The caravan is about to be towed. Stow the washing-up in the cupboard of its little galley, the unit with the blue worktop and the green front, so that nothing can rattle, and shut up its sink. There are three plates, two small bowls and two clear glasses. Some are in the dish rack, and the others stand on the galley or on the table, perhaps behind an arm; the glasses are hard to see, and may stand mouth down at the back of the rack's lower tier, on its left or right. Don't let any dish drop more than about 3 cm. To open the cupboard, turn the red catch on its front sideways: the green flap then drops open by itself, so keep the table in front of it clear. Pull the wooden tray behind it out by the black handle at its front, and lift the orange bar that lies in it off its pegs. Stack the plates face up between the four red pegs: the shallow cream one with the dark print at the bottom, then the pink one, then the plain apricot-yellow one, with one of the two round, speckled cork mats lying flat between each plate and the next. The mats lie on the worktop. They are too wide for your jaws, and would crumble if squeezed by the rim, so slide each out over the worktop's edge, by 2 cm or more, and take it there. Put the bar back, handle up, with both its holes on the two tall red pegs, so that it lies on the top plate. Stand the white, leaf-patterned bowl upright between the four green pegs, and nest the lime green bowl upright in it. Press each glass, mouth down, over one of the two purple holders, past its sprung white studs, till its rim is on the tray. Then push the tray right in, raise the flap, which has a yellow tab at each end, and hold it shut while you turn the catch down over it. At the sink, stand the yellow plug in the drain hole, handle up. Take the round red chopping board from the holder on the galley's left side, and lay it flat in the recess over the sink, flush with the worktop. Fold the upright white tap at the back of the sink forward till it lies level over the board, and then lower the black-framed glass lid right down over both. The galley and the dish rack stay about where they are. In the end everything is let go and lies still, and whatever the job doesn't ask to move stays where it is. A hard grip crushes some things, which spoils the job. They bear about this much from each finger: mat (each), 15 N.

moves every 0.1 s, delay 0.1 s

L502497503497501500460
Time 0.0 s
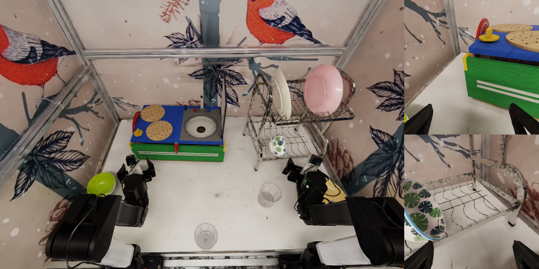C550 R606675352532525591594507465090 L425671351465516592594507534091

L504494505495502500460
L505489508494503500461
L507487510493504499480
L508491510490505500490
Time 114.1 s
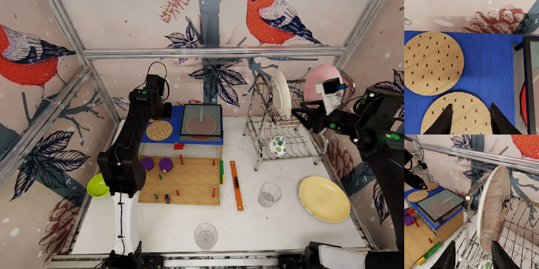C550 R577603361443528577580497560039 L453648400500583556600500499044

R496507512499503499500
R494507515500503498500
R495508518500503498500
R494510520499503498500
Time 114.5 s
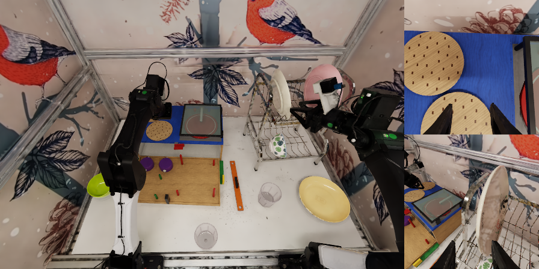C550 R576603362446529579581494558039 L453648400500583556600500499044

R496510517499503499500
R497507515500503499500
R497505514501503499500
R495506515
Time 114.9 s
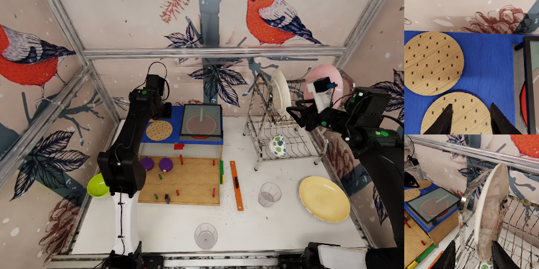C550 R575605365448530580582493557039 L453648400500583556600500499044

R495508516499503500500
R496509516
R497507513
R498505511
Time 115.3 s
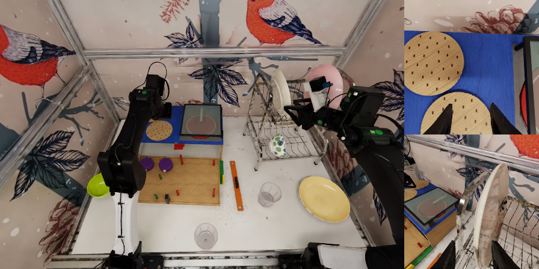C550 R574606367449531580583492555039 L453648400500583556600500499044

R498503509
R497503508
R497503508
R497503508
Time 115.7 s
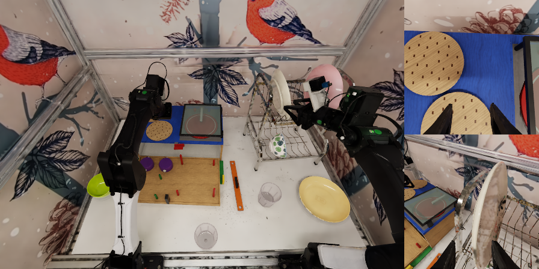C550 R574606368450531581583492555039 L453648400500583556600500499044

R497503507
R499501504
R500498501
R500498500
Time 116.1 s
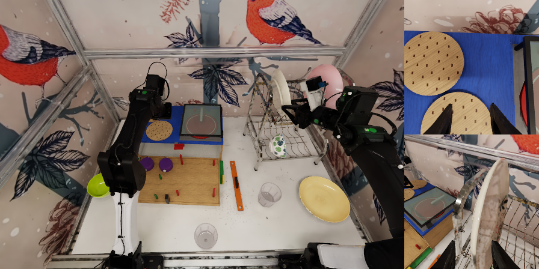C550 R573607370450531581584493554039 L453648400500583556600500499044

hold
hold
hold
R500499499501500499461
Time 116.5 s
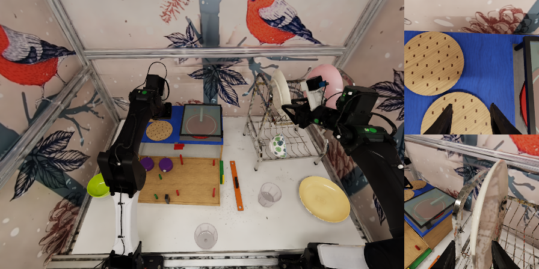C550 R573607370450531581584493554039 L453648400500583556600500499044

R500499499501500499461
R500499499501500499484
R500500499500500499494
R500500499500500499494
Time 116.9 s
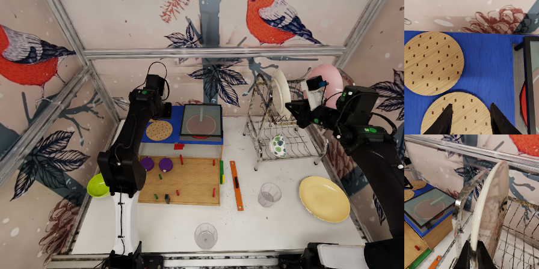C550 R573607370450531581584493554006 L453648400500583556600500499044

R500500499500500499494
R497490500
R494479500
R491470499
R490463497
R489456493504499501494
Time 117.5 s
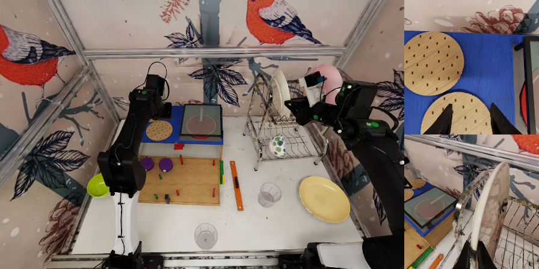C550 R572605370452535580584494554006 L453648400500583556600500499044

R488451491506498501494
R489449491507498501494
R489450493507498501494
R493462496507499501494
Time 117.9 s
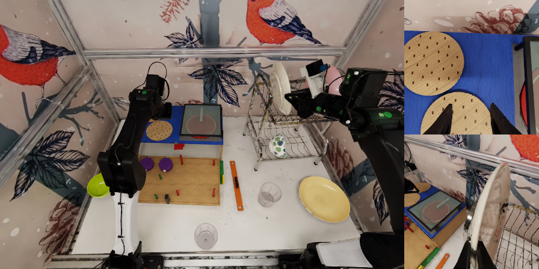C550 R569595368451536579584495554006 L453648400500583556600500499044

R497474498507499501494
R499483500506500501494
R500483501507500501494
R500480502509499501494
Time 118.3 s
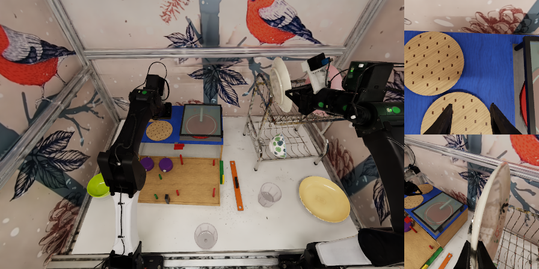C550 R568592367451538579584496554006 L453648400500583556600500499044

R499478502510499501494
R499478502510498501494
R499479502509498501494
R499481501508498501494
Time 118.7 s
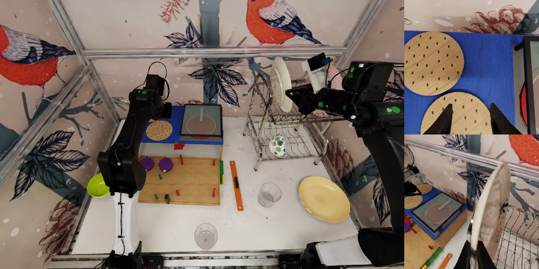C550 R568591367451537579584496554006 L453648400500583556600500499044

R499484500507499501494
R499487500505499500494
R500492499503500500494
R501495498
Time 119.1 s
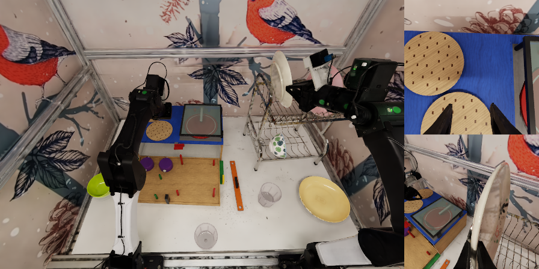C550 R567588368450532580583493555006 L453648400500583556600500499044

hold
hold
hold
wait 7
R501495490506499496494
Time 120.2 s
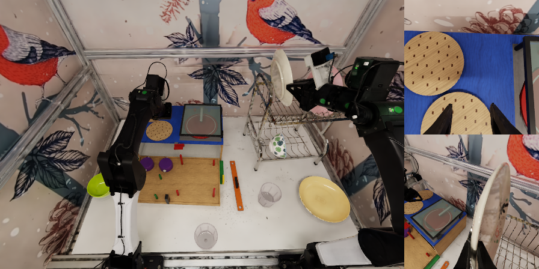C550 R567587367450531581583493555006 L453648400500583556600500499044

R501489480513497491494
R501485472519495487494
R499482472523494485494
R496483476524493484494
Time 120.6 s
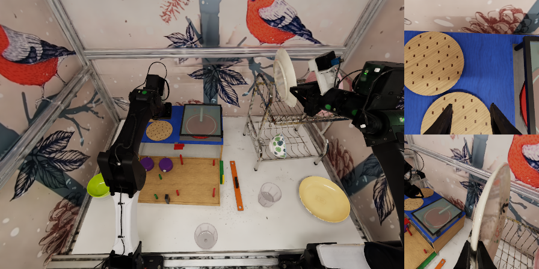C550 R567584360450527582581482556006 L453648400500583556600500499044

R493489480523492483494
R489496483522491483494
R486500484521490482494
R481503485520488482494
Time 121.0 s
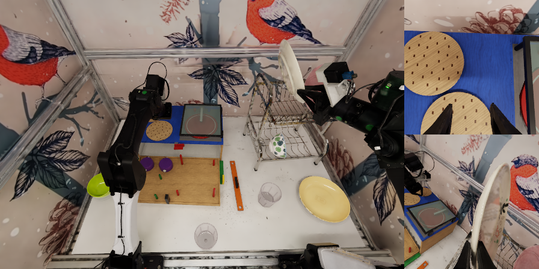C550 R566578350447516583573458554006 L453648400500583556600500499044

R476504484520487482494
R472508485520485482494
R471511485519485482494
R469516488518485483494
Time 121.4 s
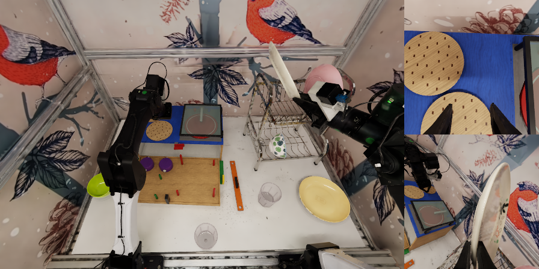C550 R559579342437509577555435552006 L453648400500583556600500499044

R466521490517484483494
R464527493515483483494
R462531495514483483494
R472526500510488487494
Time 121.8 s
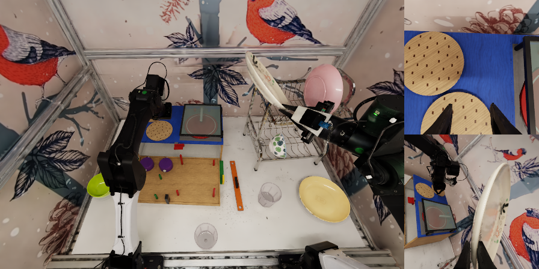C550 R550583337427509568537422550006 L453648400500583556600500499044

R473529501509489488494
R472533502509489488494
R471535502507489489494
R470541503505489488494
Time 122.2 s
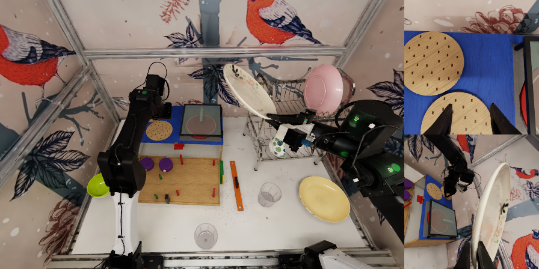C550 R541589334420511559521413545006 L453648400500583556600500499044

R470544504505489488494
R468549505505489488494
R468555506503489487494
R470556506503490487494
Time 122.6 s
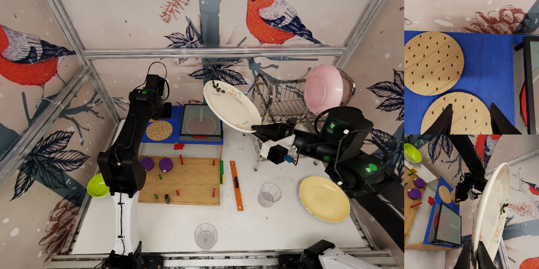C550 R533598332415517550506409541006 L453648400500583556600500499044

R471555505503491487494
R479543505503493491494
R481544504503494491494
R482547504503494491494
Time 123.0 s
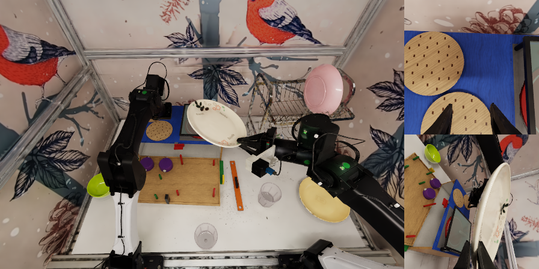C550 R526610331412524542493408539006 L453648400500583556600500499044

R478554501503493489494
R482548502501495491494
R485551502500495490494
R487551501501496490494
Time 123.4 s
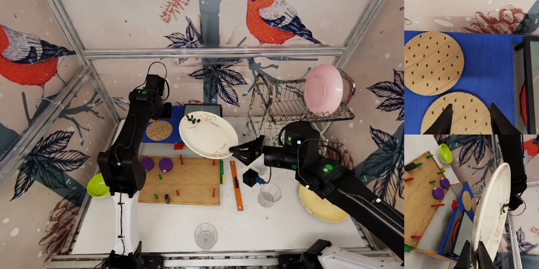C550 R521620330412530537483408535006 L453648400500583556600500499044

R485557499502494489494
R487550498500495491494
R490552497500496490494
R493553496501496490494
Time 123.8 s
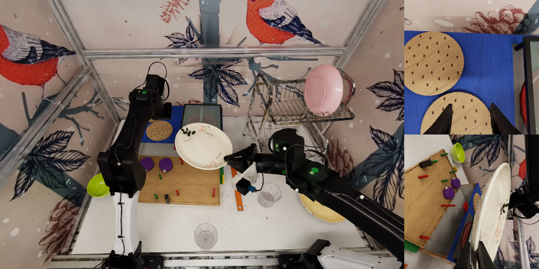C550 R518631328413537533474409531006 L453648400500583556600500499044

R493558494502495489494
R494551495500496490494
R494553495500496490494
R495554494501496490494
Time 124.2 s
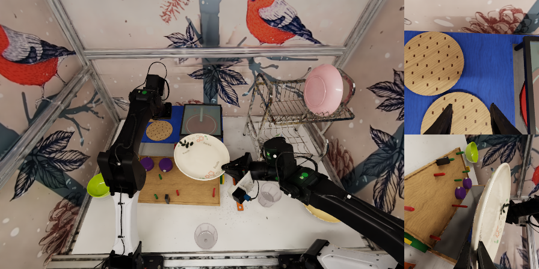C550 R517642327415543531465411528006 L453648400500583556600500499044

R495560492501495489494
R496551492499496490494
R495548498499497492494
R494542502500497494494
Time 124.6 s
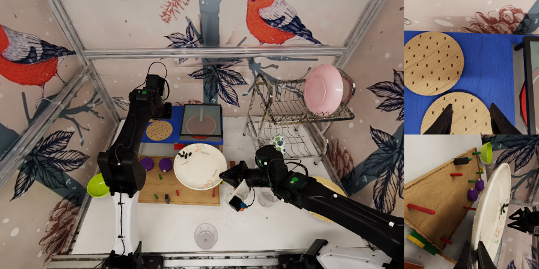C550 R516654325418549529457413524006 L453648400500583556600500499044

R493543504500498495494
R494541501498498495494
R495536500497498496494
R495530501498498497494
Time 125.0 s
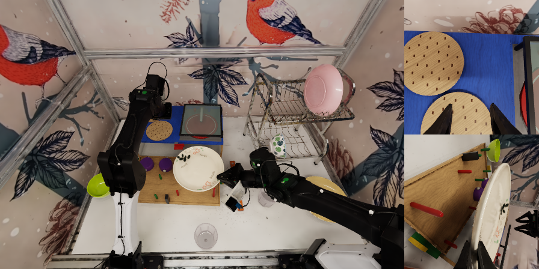C550 R514661328419551530454414522006 L453648400500583556600500499044

R495528501498498498494
R496528500497499498494
R497527499496499498494
R498527499496499498494
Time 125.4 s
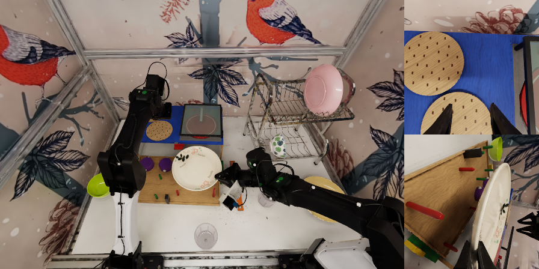C550 R512664330419551530454414521006 L453648400500583556600500499044

R498528498496499497494
R499527498496499497494
R500525496496499497494
R501523495496499497494
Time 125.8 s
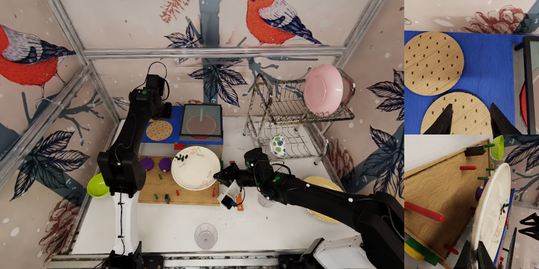C550 R511666331419551530454414521006 L453648400500583556600500499044

R501521495496499498494
R501521494496499497494
R502522494495499497494
R502522494495499497494
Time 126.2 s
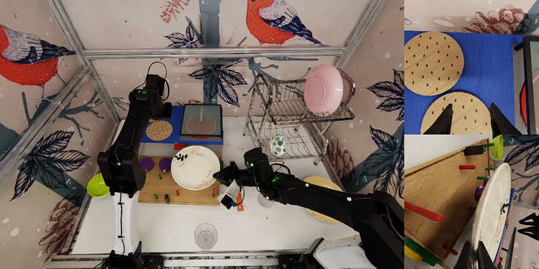C550 R511666332419550530454414520006 L453648400500583556600500499044

R502521493495499497494
R502515494496499498494
R501506496
R499500498
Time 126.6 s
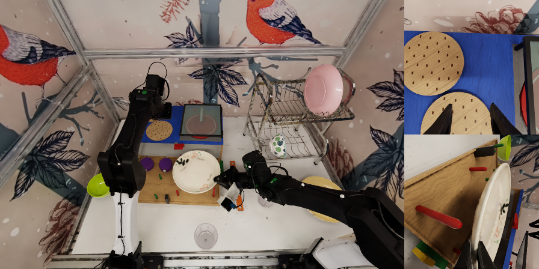C550 R512672330421554528451416523006 L453648400500583556600500499044

R499499498
R499499498
R499499498
R499499498
R499499499
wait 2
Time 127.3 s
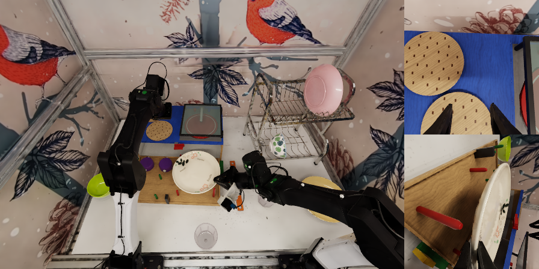C550 R512672330420554527452416523006 L453648400500583556600500499044

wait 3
R500504504
R500508508
R500513510499500498494
R500516510498500497494
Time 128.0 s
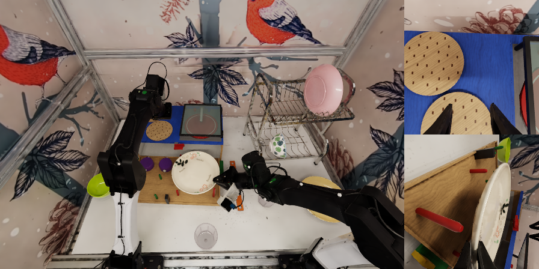C550 R511673330420554526451416523006 L453648400500583556600500499044

R500515509498500496494
R500512509499501495494
R500509509499501495494
R500508509499501495494
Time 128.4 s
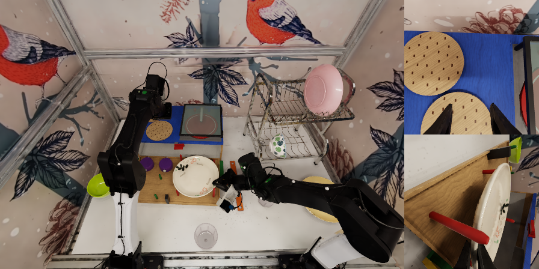C550 R511680330422558523447419526006 L453648400500583556600500499044

R501508508499502495494
R502506507499502495494
R503507507499503495494
R504509507498503494494
